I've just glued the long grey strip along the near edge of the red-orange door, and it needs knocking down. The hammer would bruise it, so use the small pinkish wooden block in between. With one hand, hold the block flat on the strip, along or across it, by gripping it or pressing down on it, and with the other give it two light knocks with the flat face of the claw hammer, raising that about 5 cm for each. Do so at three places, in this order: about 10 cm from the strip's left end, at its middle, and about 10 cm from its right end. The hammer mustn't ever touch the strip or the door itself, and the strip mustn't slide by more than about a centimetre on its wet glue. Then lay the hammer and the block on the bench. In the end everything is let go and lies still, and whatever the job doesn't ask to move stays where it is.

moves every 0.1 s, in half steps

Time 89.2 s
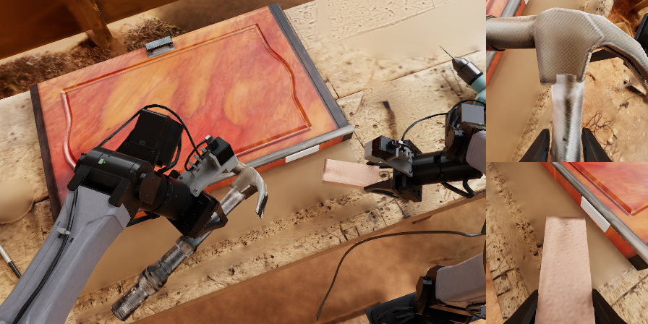C564 R548698334426566516519498598048 L480664309545589505567470432033

R499526498 L448558480530534539490
R497534495 L452554494540538540490
R497542489494500500490 L457554504545540537490
R496548484489500501490 L461560511547540537490
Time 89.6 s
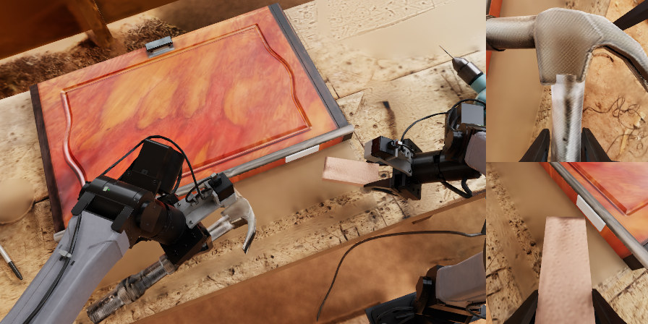C564 R548699335427566518519495598048 L475674301532594507557486419033

R496548484489500501490 L463564518547538537490
R496546484489500501490 L467570525544532534490
R496544484491500501490 L471572533542528532490
R496542484491500501490 L479574542537518524490
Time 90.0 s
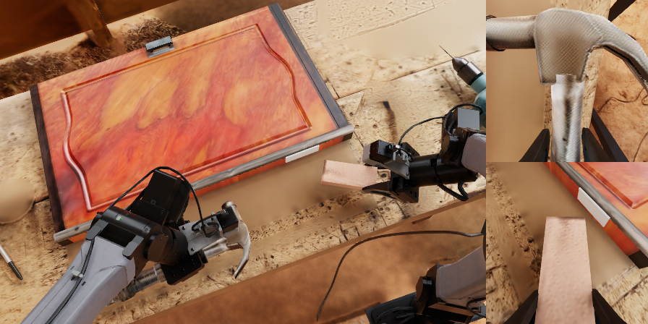C564 R548703335427566517520496598048 L471688296523597512543501410033

R496542484491500501490 L485574543530510518490
R497540482491500501490 L492566546527504513490
R495540482491500501490 L494566546524502511490
R495538482491500501490 L495560542519500512490
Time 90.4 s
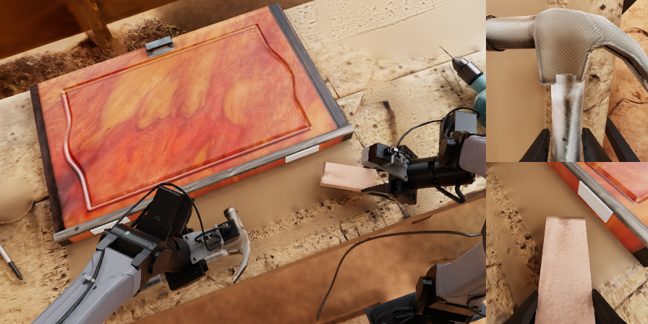C564 R548706335427566518520495598048 L471697296523596518539508408033

R495538482489500501490 L493560537515500513490
R495536482489500501490 L492552533513498512490
R496536480489500501490 L491548531513498512490
R496532478489500501490 L489536528512498514490
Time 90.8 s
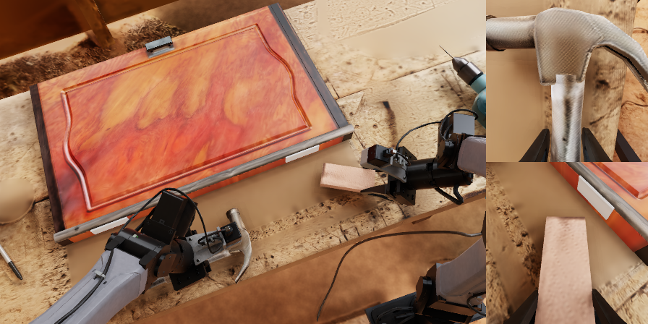C564 R548708336427566518520495598048 L471702297523595519539509408033

R494528477489500501490 L489528528510498514490
R494526477489500501527 L488524526510498514526
R494524477489500501527 L488522526510498514526
R494524477489500503523 L487524523508498515523
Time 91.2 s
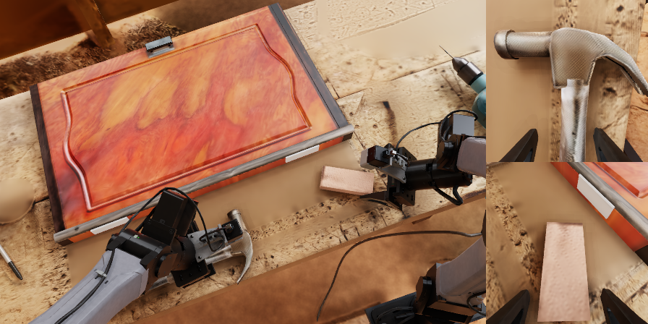C564 R549708336427566518520494598073 L472702299525594523539512409057

R494524477487500502500 L481528509503498518500
R496520480489500501500 L477530501499498518500
R498512487494500500500 L476530497497496518500
R500506494 L478524495495496515500
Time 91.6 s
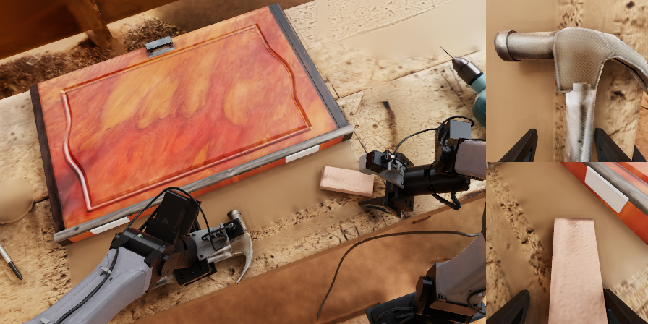C564 R548711333426566515520499598073 L472704301522594524538514409058

R501482498 L482496497498496512500
R500462500 L486468498498498508500
R500422500 L489426496498498506500
R501384502 L490388499
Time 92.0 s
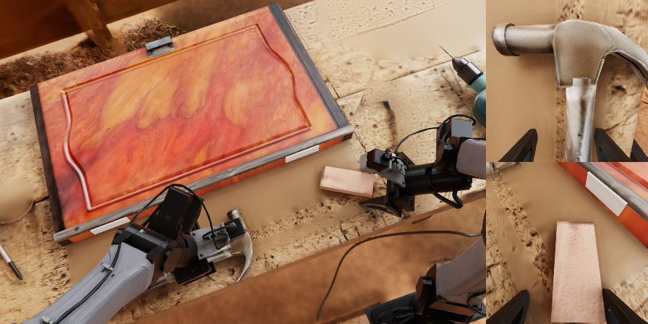C564 R548707334426566516520499598073 L471701301518596523538515409058

R501360502500500500508 L490362497502498501514
R499358491494500500508 L488354490500498500513
R494384477487498502510 L484388472493498502518
R494404473487500502506 L480418463486498504511
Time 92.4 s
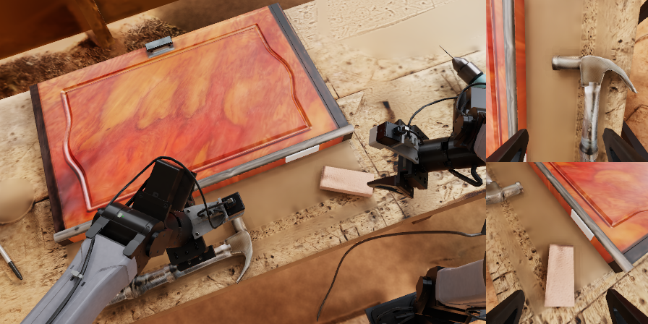C564 R549689337427566519520494598083 L473681306521593530538521410076

R494438471487500502500 L479456460486498506506
R495460475491500501500 L481474465488498505500
R495472482494500500500 L484486470491498503500
R497474489 L486486477494498500500
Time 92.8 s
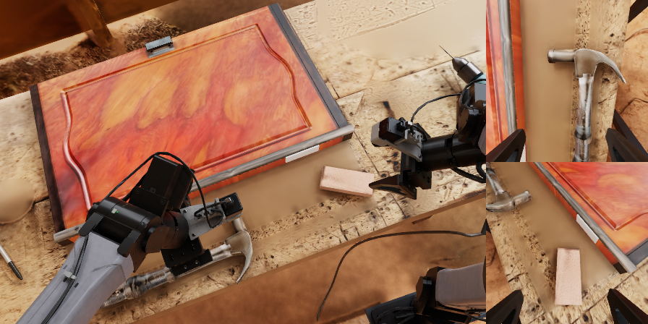C564 R548685335426566515520500598086 L472678303518595526538517409081

R499474491 L489484482
R500474494 L490482484
R499478496 L493482488
R499486496 L497484491
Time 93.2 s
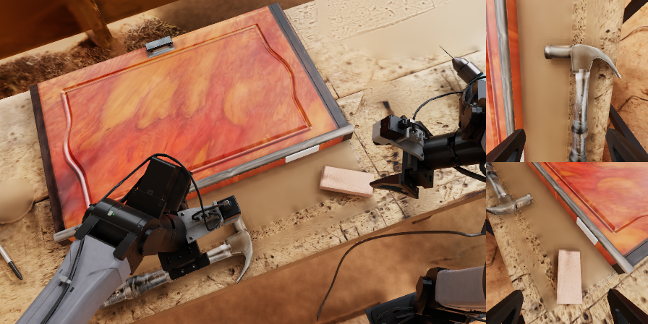C564 R548682334426566516520499598086 L471676301517595525538516409081

R499496496 L499492496
hold
hold
hold
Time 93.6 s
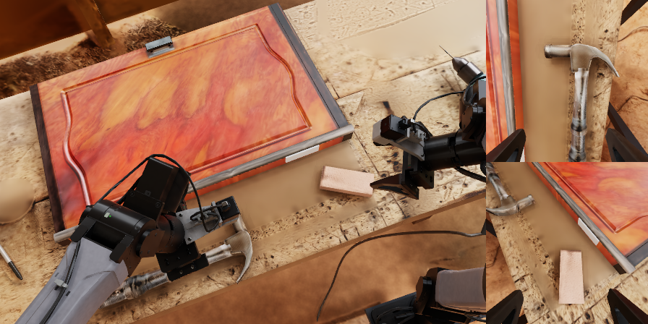C564 R548681333426566515520500598086 L471676301517595525538517409081

hold
hold
hold
hold
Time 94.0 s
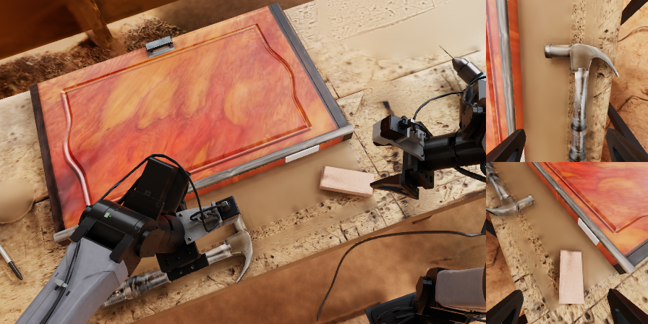C564 R548681333426566515520500598086 L471676301517595525538517409081

hold
hold
hold
hold
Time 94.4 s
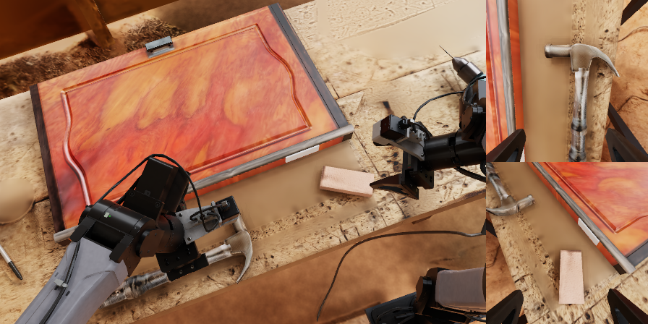C564 R548681333426566515520500598086 L471676301517595525538516409081

hold
hold
hold
hold
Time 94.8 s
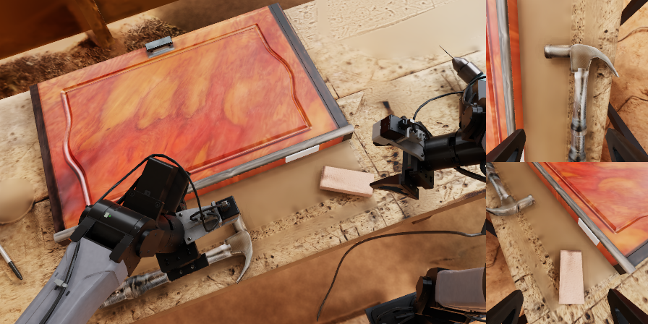C564 R548681333426566515520500598086 L471676301518595524538516409081

done
